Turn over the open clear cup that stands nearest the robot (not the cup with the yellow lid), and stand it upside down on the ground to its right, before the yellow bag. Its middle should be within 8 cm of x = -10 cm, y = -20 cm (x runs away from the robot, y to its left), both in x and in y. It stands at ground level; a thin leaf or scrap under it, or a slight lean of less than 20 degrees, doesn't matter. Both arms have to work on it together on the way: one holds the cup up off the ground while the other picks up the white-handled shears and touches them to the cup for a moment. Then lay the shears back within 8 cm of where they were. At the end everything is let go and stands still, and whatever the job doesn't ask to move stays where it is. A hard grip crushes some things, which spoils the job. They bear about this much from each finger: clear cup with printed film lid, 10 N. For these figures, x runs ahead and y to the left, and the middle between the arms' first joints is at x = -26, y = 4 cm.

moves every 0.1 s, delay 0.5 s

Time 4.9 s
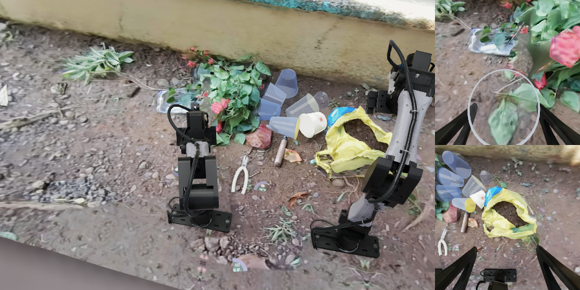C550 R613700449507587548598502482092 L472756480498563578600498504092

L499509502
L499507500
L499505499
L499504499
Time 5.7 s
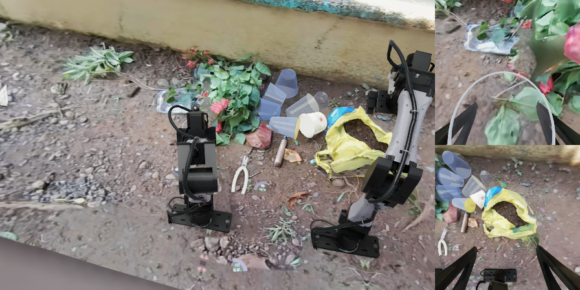C550 R613700449507587548598502482092 L472760483498563577600498504092

hold
hold
hold
hold
hold
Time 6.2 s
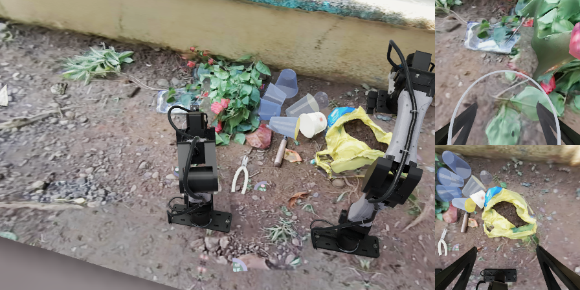C550 R613700449507587548598502482092 L471761483498564577600498504092

hold
L500499500500500500495
L499499500500500500495
L499499500500500500495
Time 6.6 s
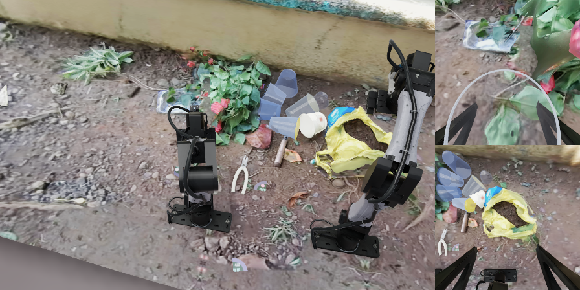C550 R613700449507587548598502482092 L472761482499564577600497504092

L500499500500500500495
L501499500500500501495
L501500500500500501495
L500499500500500500495
L499499500500500500495
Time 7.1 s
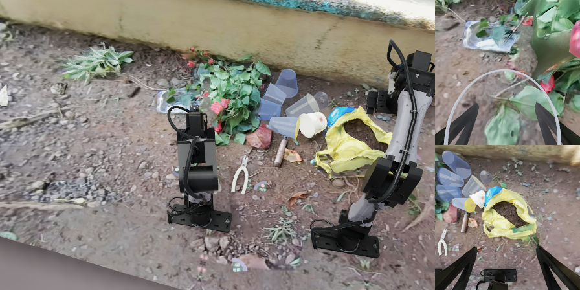C550 R613700449507587548598502482092 L472761482499564577600497504087

L500499500500500501495
L500499500500500501495
L500499500500500500495
L499499500500500500495
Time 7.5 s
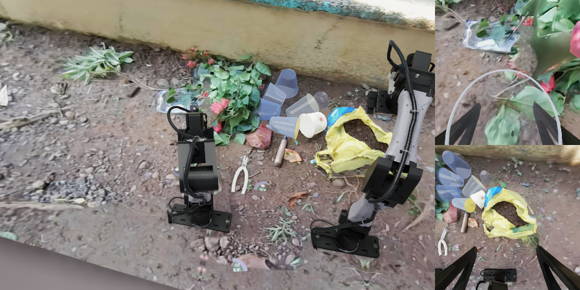C550 R613700449507587548598502482092 L471761482499564577600497504080

L500499501500500500495
L501484501500500501509
L501469501
L500468504
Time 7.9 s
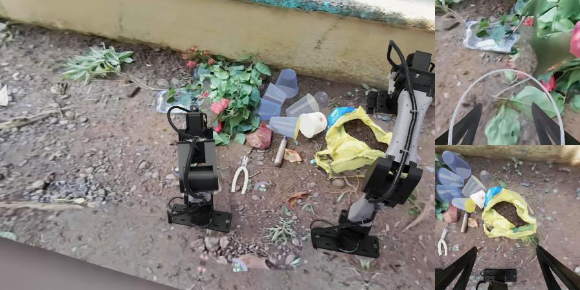C550 R613700449507587548598502482092 L471761482499564577600497504076

L501462511503500493500
L502464510498499486500
L504461511497499480500
L507458514498499476500
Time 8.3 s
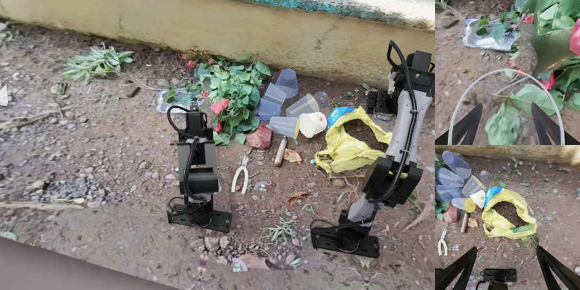C550 R613700449507587548598502482092 L472761481499567574600496504076

R487507498499500500500 L510462513496500473500
R475515495498500500500 L513465512495501472500
R466518493497501500500 L514467512496501475500
R466515491499503499500 L514469512497501477500
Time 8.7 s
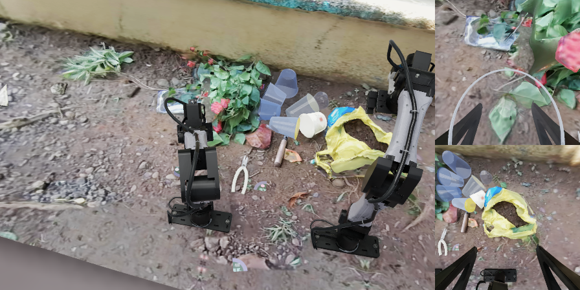C550 R613700449507587548598502482092 L472755479502572570600493505076

R468514491499504499500 L512472512498500479500
R469515491499505499500 L511474512498500480500
R469516492499506499500 L511475511497500480500
R469516493499506499500 L512475511496500480500
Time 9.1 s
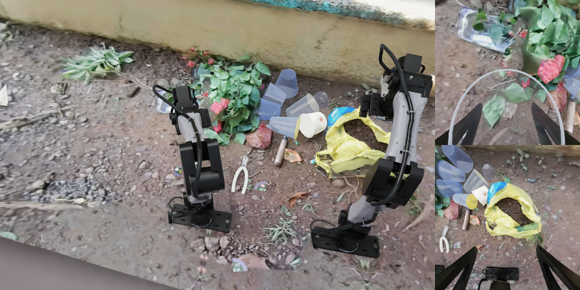C550 R607705449504589545599503485092 L473745481519576562594469510076

R470516493500506499500 L512474512496500480500
R470516494500506499500 L512475512497499481500
R470516494500507499500 L512475512497499481500
R469516496500507500500 L513476511496499481500
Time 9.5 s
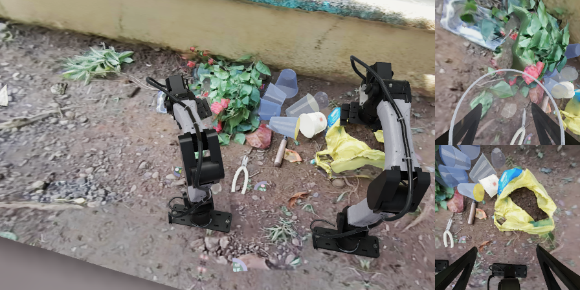C550 R594712446503591541599502487092 L477739482533575557587452513076

R469517497500507500500 L513477512496499480500
R468520498499506500500 L513478513496499480500
R468521498498506499500 L514479513495499480500
R468521498498506499500 L515479513495499480500
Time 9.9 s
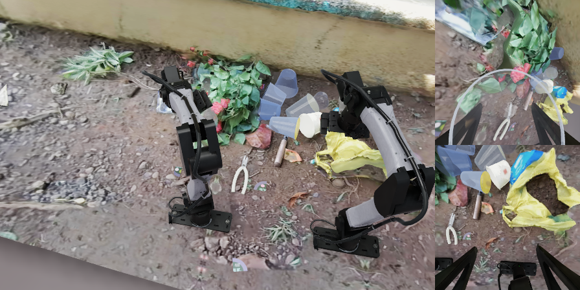C550 R583719444503593536599502488092 L480734483544573552578440517076

R467521499499505499500 L515479512495499480500
R467521499499505499500 L516479512495499480500
R467521499498505499500 L517480512495499480500
R466522499498505499500 L518481513494500479500
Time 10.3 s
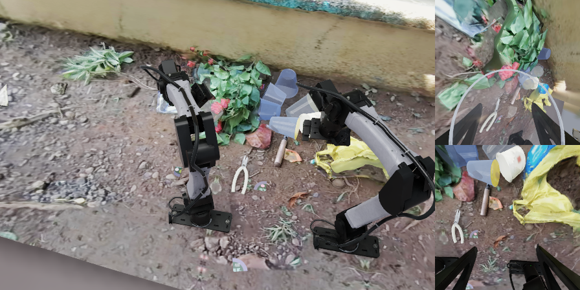C550 R569726441503594533599502487092 L485729485557568547566429524076

R465522500499504500500 L518482512493500479500
R465520500499504500500 L520482513494500479500
R465520500499503500500 L521482512494500479500
R463519501499503501500 L521482512494500479500
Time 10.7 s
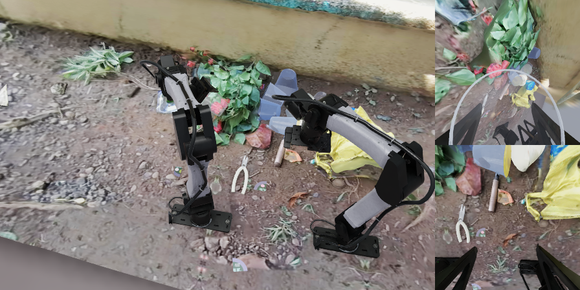C550 R556733440503596529599501486092 L489725487567561543553421530076

R460517503499502502500 L520482513494500479500
R458514504499502503500 L520482513493500479500
R456514505499502503500 L520482513493500479500
R455514504499502504500 L520483513493500479500
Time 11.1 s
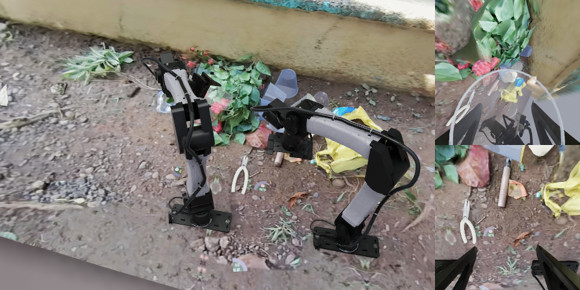C550 R545742439504597524599500484092 L494722489576552540538415537076

R457514504499502504500 L519484511492501480500
R467508503499501504500 L515490506491501483500
R472506504500501503500 L513494505491501484500
R473504505500501503500 L512495505493501486500
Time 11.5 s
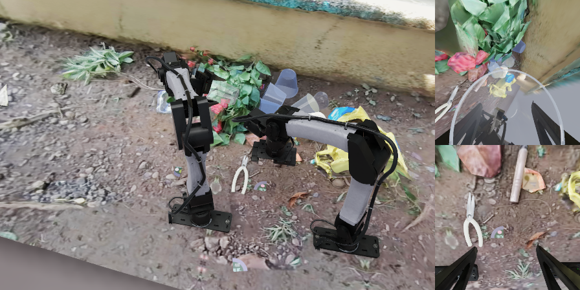C550 R534750438506598520599497483092 L500719492583541537523413544076

R473504505500500503500 L512498502491502486500
R476504504500500503500 L511499501491502488500
R479502504500500503500 L510500501492502489500
R480501504501500503500 L509502501493502490500
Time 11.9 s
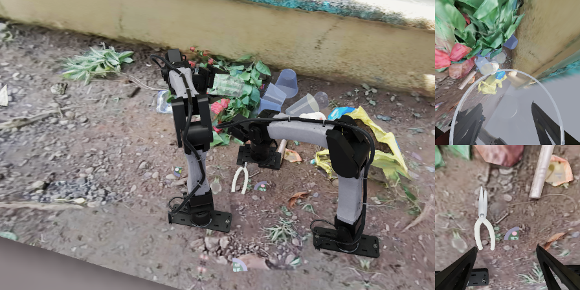C550 R524757439506598517598497482092 L504715495588530537510412547076

R481501503501499503500 L508503500493502491500
R482501503501499503500 L507502499493502491500
R483500503501499503500 L507502499494502492500
R483500503 L507502499494502492500
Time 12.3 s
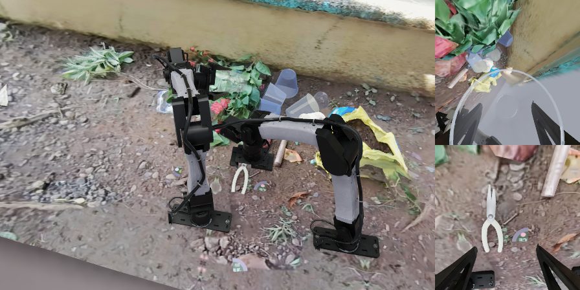C550 R518759440506599515598497481092 L507713497590523536503413549076

R485499503 L507501498495502493500
R487498502 L506501497495502494500
R489497503 L505500496496502495500
R489496503 L504499496498502496500
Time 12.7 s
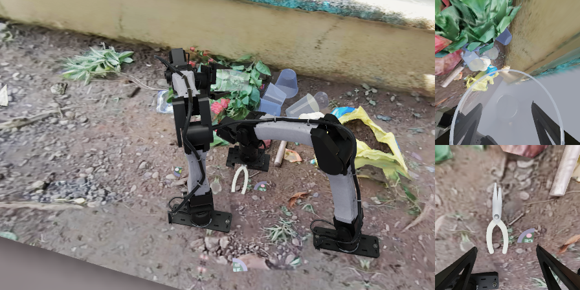C550 R515761440505599515598498481092 L508712498591520536498414551076

R490496503 L504499496499503497500
R490497502 L504499496499503497500
R493498501 L504499497500502497500
R496499501 L502499499
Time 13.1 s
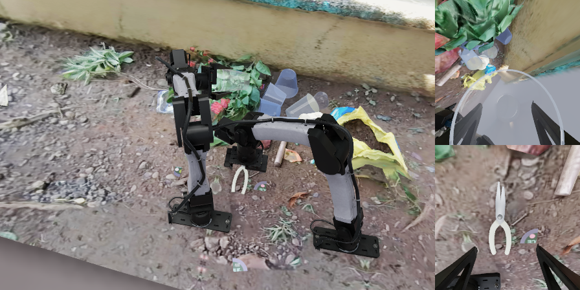C550 R514762440505599514598498481092 L509713498592518536495416554076

R498499501
hold
hold
hold
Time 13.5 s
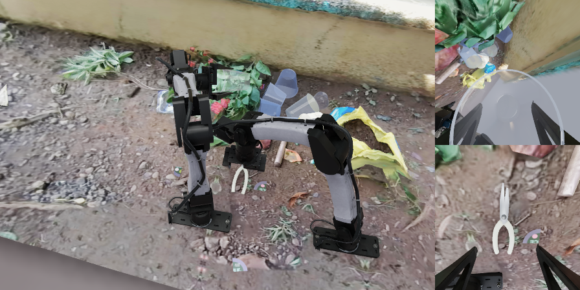C550 R512761440503599515598500482092 L510713497592517535494417555076

hold
R499511499500501500495
R498519499500502500495
R501525497499502498495
